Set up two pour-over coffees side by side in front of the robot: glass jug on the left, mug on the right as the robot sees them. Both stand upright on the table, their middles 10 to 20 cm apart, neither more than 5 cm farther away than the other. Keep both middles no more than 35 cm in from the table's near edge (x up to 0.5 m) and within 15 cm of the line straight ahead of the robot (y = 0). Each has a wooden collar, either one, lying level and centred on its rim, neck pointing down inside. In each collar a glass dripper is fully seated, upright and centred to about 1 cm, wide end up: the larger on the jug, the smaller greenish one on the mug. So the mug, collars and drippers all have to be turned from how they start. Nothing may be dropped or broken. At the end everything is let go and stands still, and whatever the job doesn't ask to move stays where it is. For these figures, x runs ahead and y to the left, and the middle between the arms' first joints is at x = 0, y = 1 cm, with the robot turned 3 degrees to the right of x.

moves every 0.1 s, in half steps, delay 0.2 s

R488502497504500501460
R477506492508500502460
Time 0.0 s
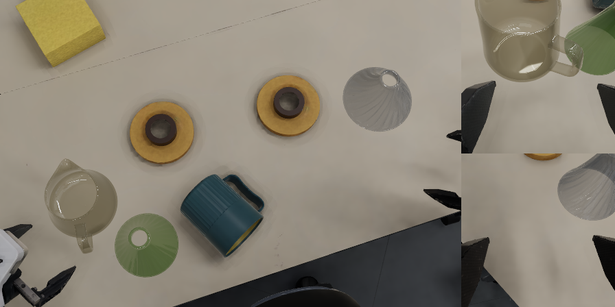C574 R572708306433567533546502589085e596679245 L439713278555562557575494435085e443684214

R451510483517498504466
R433510481523498506485
R436506484524498504495
R436506484524498504500
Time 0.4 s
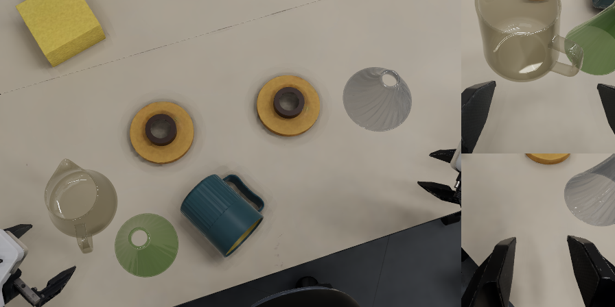C574 R567711303432563537546498589039e595682241 L439713278555562557575494435085e443684214

R429510478526496504500
R420514474528496505500
R418514473528494505500
R416514473528494505500
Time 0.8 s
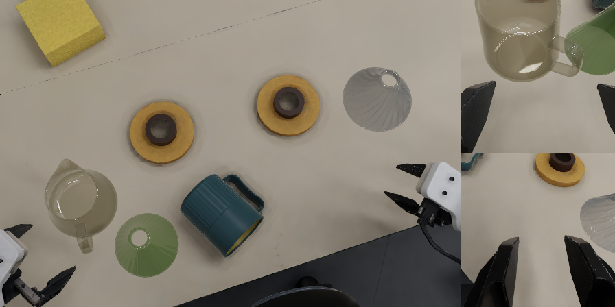C574 R556713300430555546547487587036e592688233 L439713278555562557575494435085e443684214

R417516471528494505500
R415516470528494505500
R413514468527494507500
R416512466527494507500
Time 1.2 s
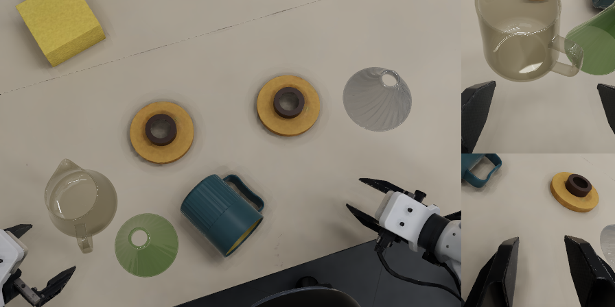C574 R543716296428544554547474584036e586694226 L439713278555562557575494435085e443684214

R419508463528496513500
R425506460527498517500
R440502466521498516500
R451496465520498518500
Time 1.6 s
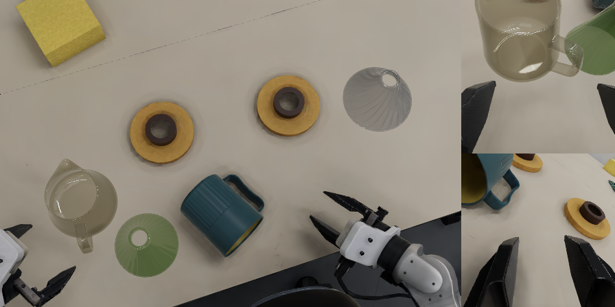C574 R530718292426531560549462579036e579697221 L439713278555562557575494435085e443684214

R459492465521500522500
R464490464519500523500
R467488469515500520500
R470488472512500519500
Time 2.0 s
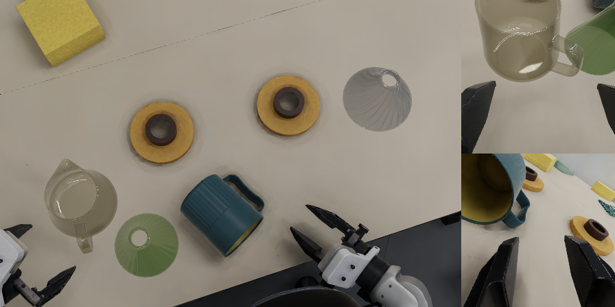C574 R524718288426516565554457572036e574699217 L439713278555562557575494435085e443684214

R471490474510500517500
R473492475508498517500
R477492478507498514500
R477490478507498514500
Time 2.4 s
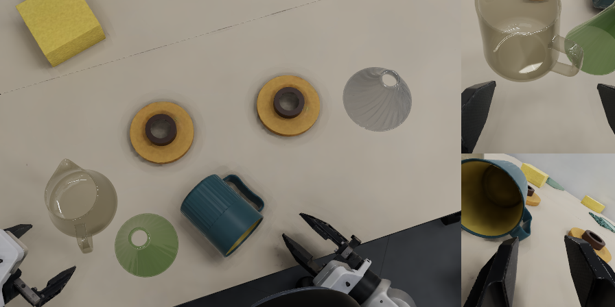C574 R522717285427504568559455567036e571699215 L439713278555562557575494435085e443684214

R476490480507500514500
R478492482503498511500
R481494487502496509500
R485494488500496506500
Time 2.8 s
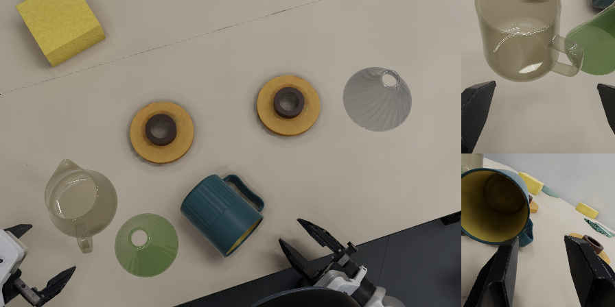C574 R521717284428497569563455564036e569700215 L439713278555562557575494435085e443684214

R484494490499496506500
R486494488
R486494490
R489494493
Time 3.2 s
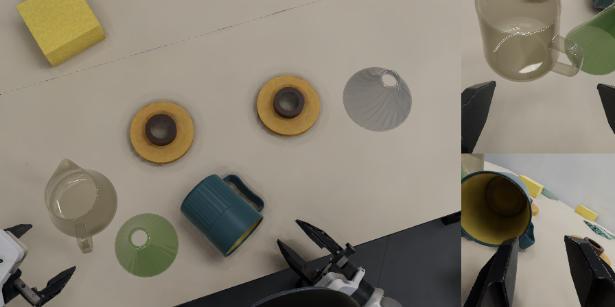C574 R520717283427495569563455564036e569700215 L439713278555562557575494435085e443684214

R493496496
R497498497
hold
hold
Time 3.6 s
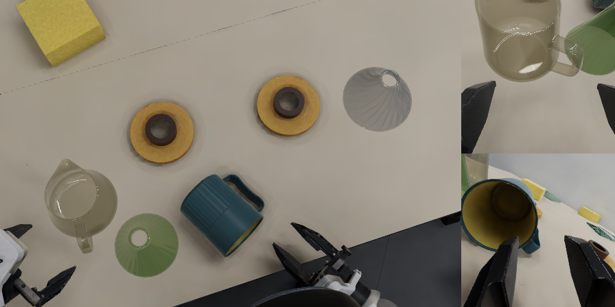C574 R518716282426495568563457565036e569700215 L439713278555562557575494435085e443684214

hold
R490500508
R482500516
R471502524502498500500
R467502525
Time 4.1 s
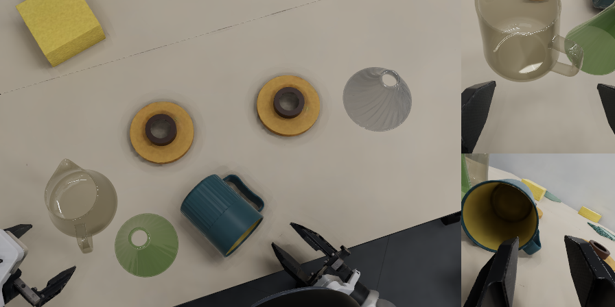C574 R518716283427494568563458565036e568700215 L439713278555562557575494435085e443684214

R467508523
R478508513
R483508510
R485504511
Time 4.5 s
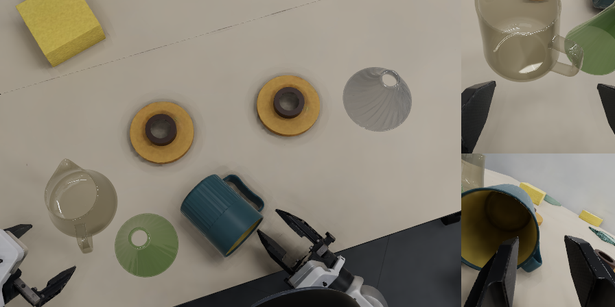C574 R513715287427493567563458565036e565703219 L439713278555562557575494435085e443684214

R482502512
R485502511
R485504509
R485504509
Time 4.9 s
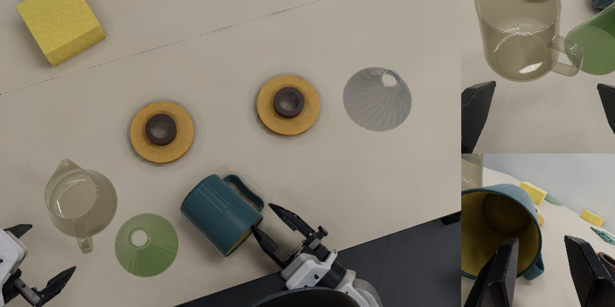C574 R510716289427493567563458565036e563704221 L439713278555562557575494435085e443684214

R485502509
R488502505
R493502502
R496502501
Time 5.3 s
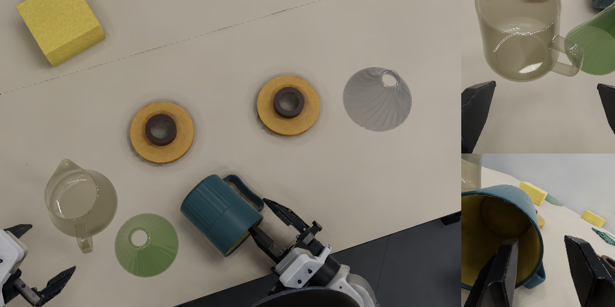C574 R508716291427493568563458565036e562705222 L439713278555562557575494435085e443684214

R496502501
R496500501
hold
hold
hold
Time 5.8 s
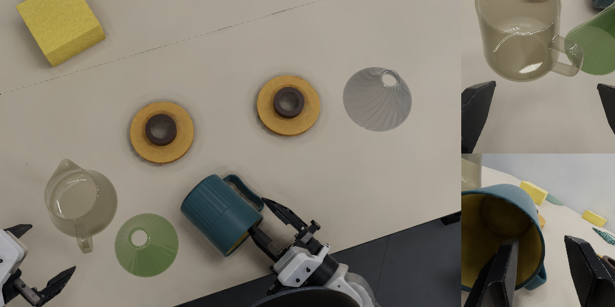C574 R508716291426494567563458565036e562705222 L439713278554562557575494435085e443684214

hold
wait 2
R500500500500500500463
R500500500500500500463
R500500500500500500479
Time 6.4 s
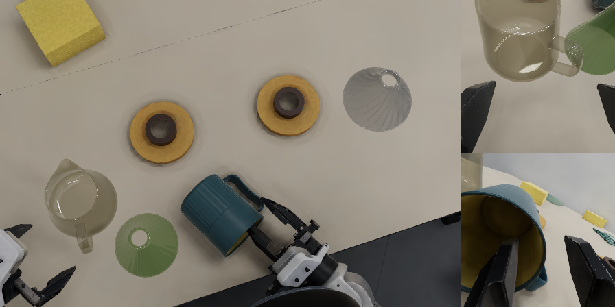C574 R508716291426494567563457565029e562705222 L439713278554562557575494435085e443684214

hold
hold
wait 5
R500490500 L497490505500498502481
R502476500 L493480511499498504481
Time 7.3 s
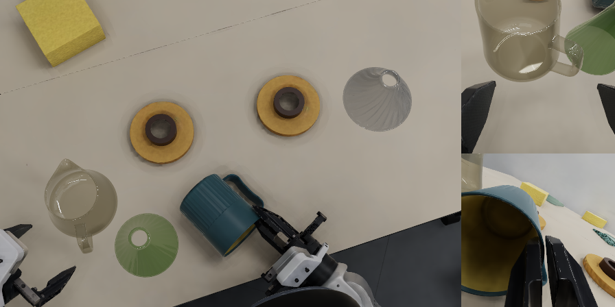C574 R507716291426494567563457565004e562705222 L439713278554562557575494435085e443683214

R508456510495496495496 L483450527498494508490
R512436519494492492496 L474428537498492510500
R519438530490490491496 L474424539496490509500e478436531
R524456535486488488496 L475432535494488507500e482436530
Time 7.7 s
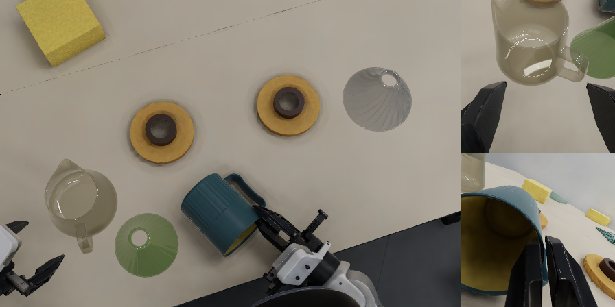C574 R508713291424499565559457568004e562705222 L437707281551564558577497436067e441680216

R524468535485488486496 L476440531493488504500
R531470541482486483496 L488452538490490506500
R535470548476484480496 L496464540487488509500
R537470549477484478496 L519500540483490510500
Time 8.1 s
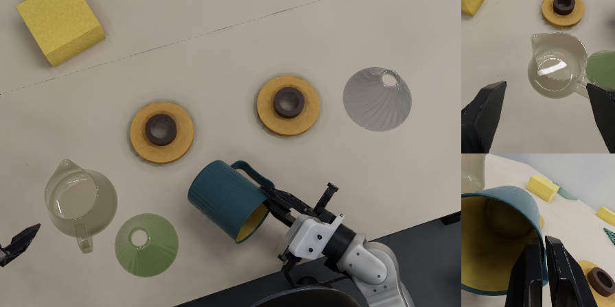C574 R510706297419512557548459577004e565706228 L433692289544567560580502440067e438670223

R536476544476486480496 L538528538481492510500
R531484533481490485496 L543534534483496508500
R522488526484494483496 L545534532485496509500
R514492524484498482496 L549538535486496507500e509506537
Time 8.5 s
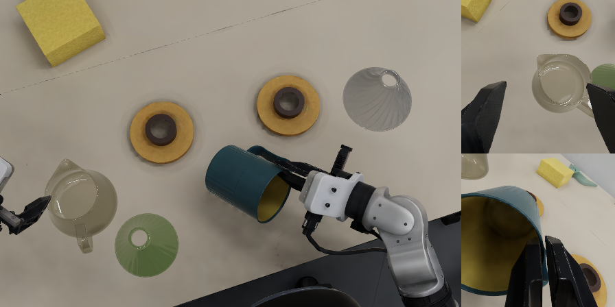C574 R515702304416531545533464587004e570705244 L437691296538574555582501442067e439667231

R512490526486498480496 L554540539488496507500e512508542
R506496518485498478496 L557540537486498507500
R504500516486502474496 L560542538486498507500
R502500515488504474496 L556538539487498509500
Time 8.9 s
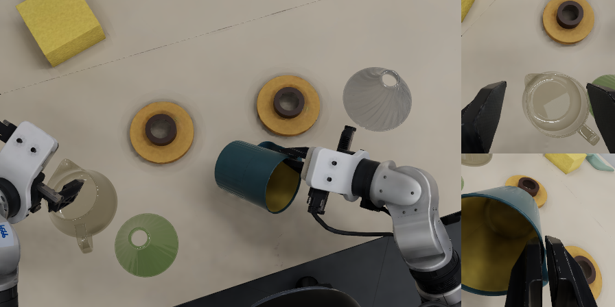C574 R517701308419546537525470592004e572701255 L447697303534580550583500444067e441669238

R502500515490504475496 L552538538487496511500
R502500517490502475496 L552538540487496509500
R502500517488504474496 L548538539487496509500
R503500519488504472496 L546534538489496510500
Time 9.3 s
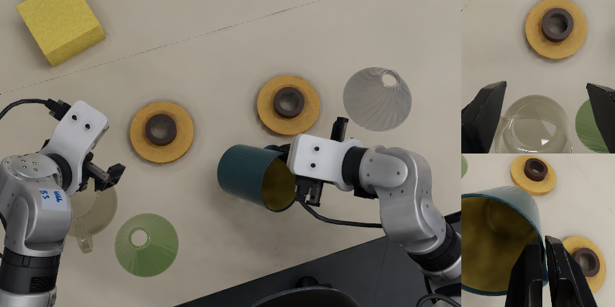C574 R516703308427562531519475595004e573695265 L459704309532585543582498443067e446672248

R503500519490504475496 L541528535491496510500
R505498520491506477496 L535524532493496511500
R504496517496506484496 L523516524496496509500
R503494521493506478496 L517510521496498507500
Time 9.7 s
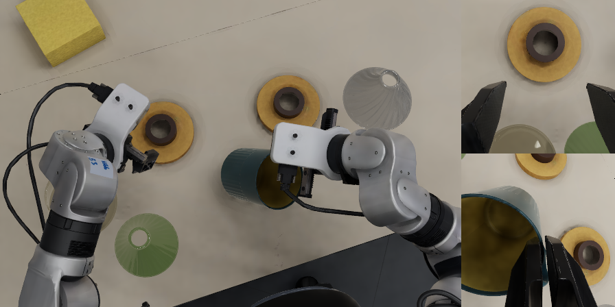C574 R516704309439575524514481597004e570687274 L468711315528589537583497444067e453673257

R500492523490504473496 L515506520499500506500
R502490523493506478496 L514502518
R503498519489506477496 L507496512
R498496522487504472496 L504492509
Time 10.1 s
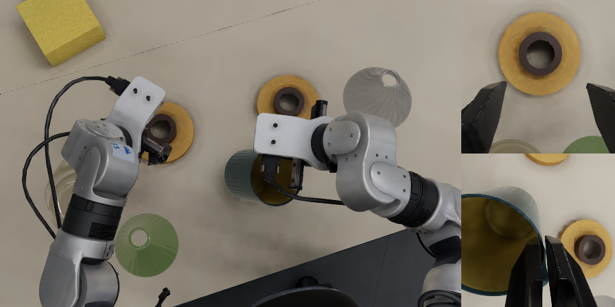C574 R515705310451585519511485598004e566680280 L471715318526590534584496446067e458674260

R496492526484504465496 L504490509
R497498522483504463496e446422527 L504490509
R498498522482504465496e443426521 L504490509
R499498518482504466496 L504490509
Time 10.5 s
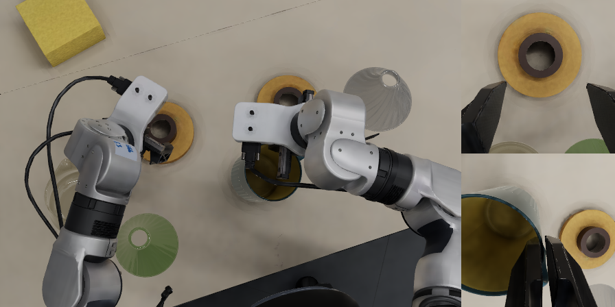C574 R514706312470595510509493599004e559671285 L472715318525591534584497446067e459674261

R499496518487504478496 L505492505
R501490519495504486496 L503496503
R499484518 L501496502
R494478515
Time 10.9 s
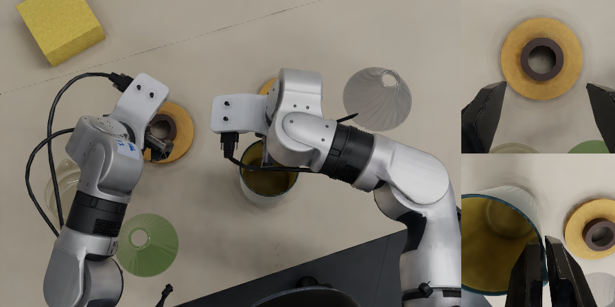C574 R514708313490599498508503600004e550662288 L472714319524590535584498445067e459673261

R492476515505502505496
R490476514507502506496
R490476514507502506496
R491480510505502505496
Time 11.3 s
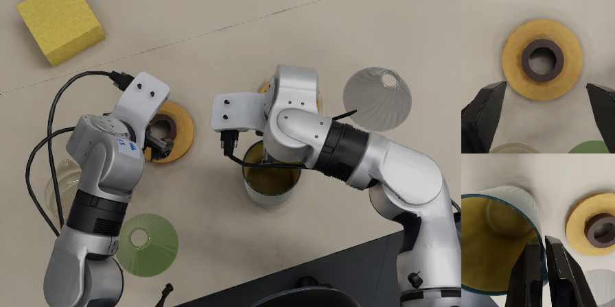C574 R515709313493600497509504600004e548662288 L472714319524590535584499445067e459673262

R496486509
R499494506
R500498502
hold
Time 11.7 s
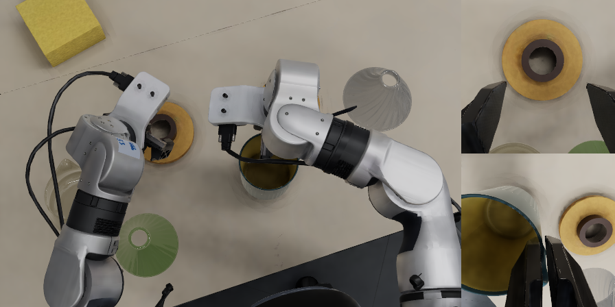C574 R514706315491600499510502600004e548661288 L472714319524590535584499445067e459673262

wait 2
R500506502 L503510505
R500514502498500500496 L506518510
R498522500 L507530514
R499524498 L502536515
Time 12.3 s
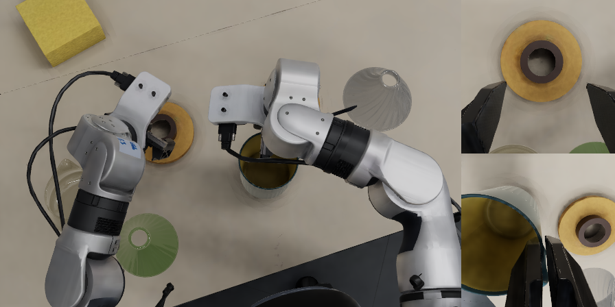C574 R514706315490600499510502600004e548661288 L473715320525590535583499445067e460673262

R499522498496498501496 L502536515
R498516500e498492500 L499526510
R498512500e498488501 L500522508
R500510494 L500518508500498498500
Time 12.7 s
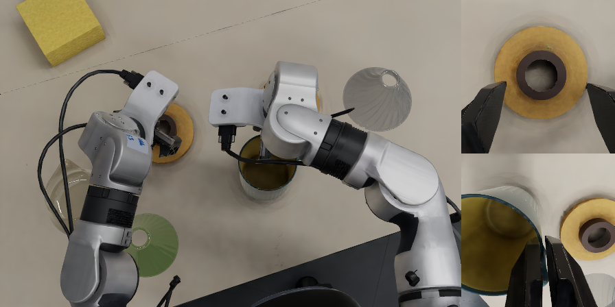C574 R514710315490600499510502599004e547662287 L474720322525590535583499445067e464675263

R500510494 L502516509
R501508496 L500514508
R501506496 L502512507
R501506496 L500510506
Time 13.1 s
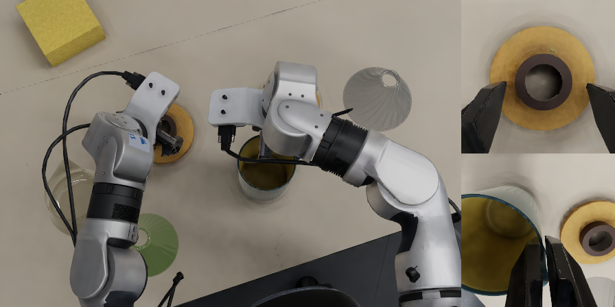C574 R513711315490599498509503600004e547661288 L475724324525590535584498445067e466675264

R501506496 L502508507
R501506496 L501506504
R501506496
R501506496
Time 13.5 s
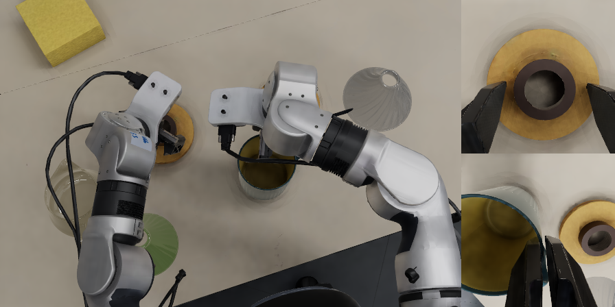C574 R513711316490599498509503600004e547661288 L475726324525590535584498445067e468675265

R501504496
hold
hold
R500502500500502498530 L500500500500500500460
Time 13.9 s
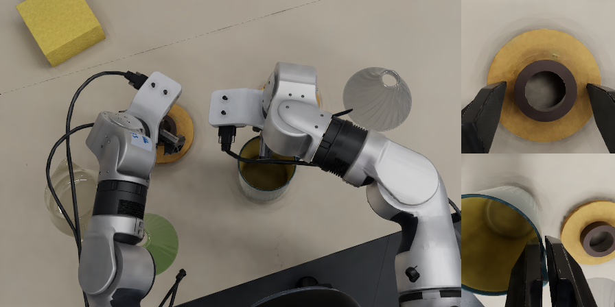C574 R513711315490599497509504600004e547661288 L475726325525590535584498446067e468675265

R500502500500502498530 L500500500500500500460
R500500500500500500521 L500500500500500500460
L500500500500500500460
L500500500500500500460
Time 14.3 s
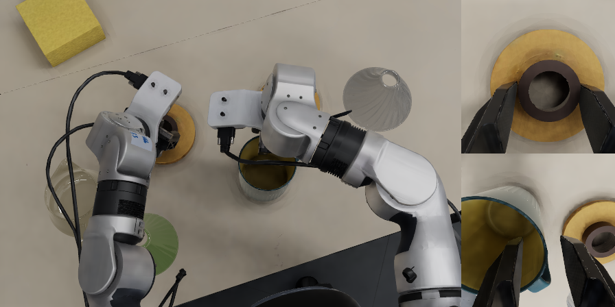C574 R513712315490599497509504599031e547662287 L475726325525590535584498446048e468675265

L500500500500500500460
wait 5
R502486500 L500486500
R504474501 L500474498
R501450496499500506500 L505452497502500492490
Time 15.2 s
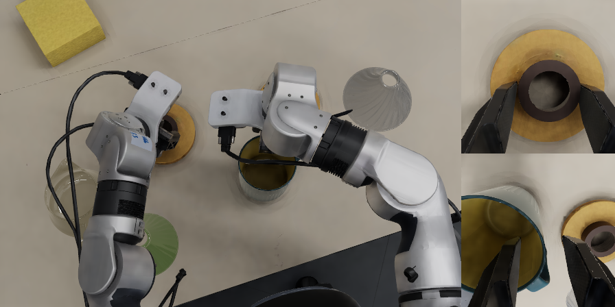C574 R514711315490599497509504599033e547661288 L475726325525590535584498446048e467675265

R498438491495498511500 L507440496506498485490
R492440483490498524500 L513444491509496471490
R483448479485496533500 L519452488512496460490
R475456475483494541500e540484498 L520458485512496453490
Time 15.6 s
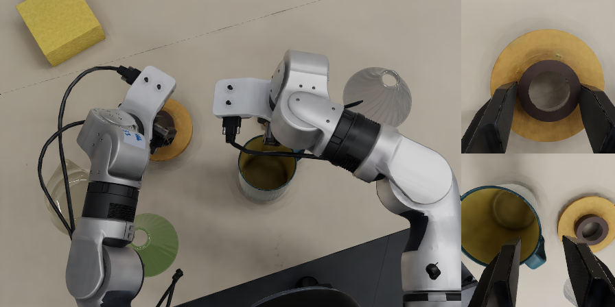C574 R514702315485599497510505599033e550657288 L474718324528588537585496447048e464674264

R474460473485492544500e540490496 L522454487514496454490
R476468473484494546500 L521452489516496454490
R476474473484492546500 L519452488516496453490
R477478478486494546500 L517452490518494453490
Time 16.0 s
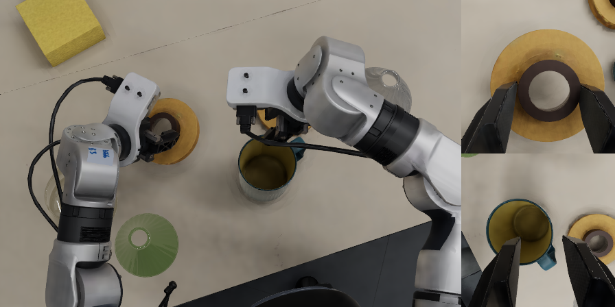C574 R512695312463592488507515599033e557655287 L477713321548577543583477449048e458678258

R478476480488496548500 L515450489518494453490
R480476482490496549500 L515450489518494453490
R480474482490496549500 L514450487518494453490
R480472482492496549500 L514450487518494453490
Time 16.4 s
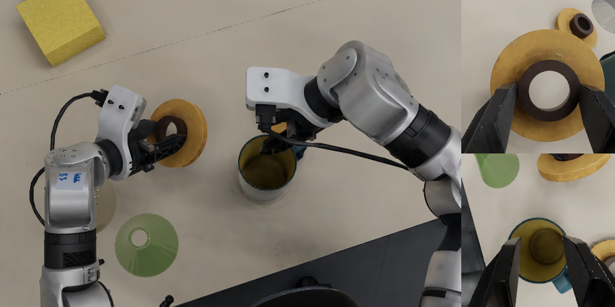C574 R510693309440578480500525597033e564660286 L480707318564557551576459449048e455684253

R482470483490496549500 L514448487518494453490
R482470483492496549500 L513448483518492455490
R484470483492496549500 L512450478518492455490
R486470484492496549500 L511450474516492454490
